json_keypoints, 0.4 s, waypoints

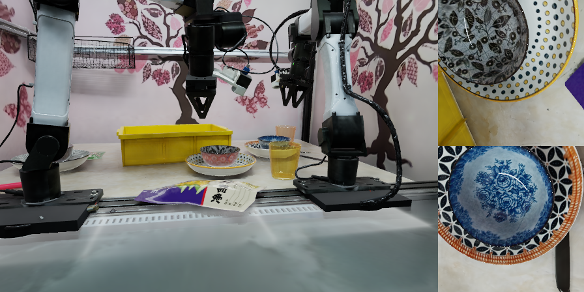R 366 -338 191, 6 18 -98, 36 -92 -15, 43. L 149 -12 182, 33 -5 -94, -93 15 -34, 43. Camera -530 57 216, 97 -16 -18, -16 -99 0
{"right": {"points": [358.4, -359.4, 309.2, 354.3, -308.3, 196.2, 377.1, -366.7, 186.8]}, "left": {"points": [108.9, -5.5, 295.5, 119.4, -6.9, 171.8, 178.4, -16.4, 193.2]}}

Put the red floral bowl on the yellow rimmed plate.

{"right": {"points": [358.3, -359.4, 309.4, 354.2, -308.0, 196.4, 377.2, -366.8, 186.9]}, "left": {"points": [109.1, -4.6, 298.1, 117.7, -7.2, 174.2, 177.6, -16.4, 195.2]}}
